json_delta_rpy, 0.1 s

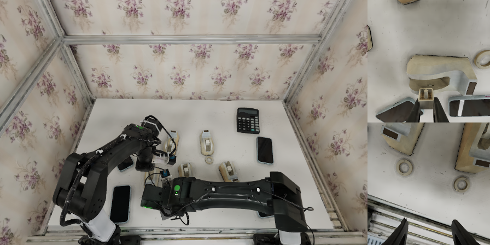R 113 84 110, 28 9 -96, 34 -94 1, 57. L 275 186 85, 5 -2 -100, -100 7 -5, 17. Camera -135 59 870, 64 -2 -77, -1 -100 1

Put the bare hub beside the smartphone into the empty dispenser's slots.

{"right": {"position": {"x": 0.1, "y": 0.4, "z": 0.1}, "grip": 0.62}, "left": {"position": {"x": -0.2, "y": 0.4, "z": -0.2}, "grip": 0.12}}
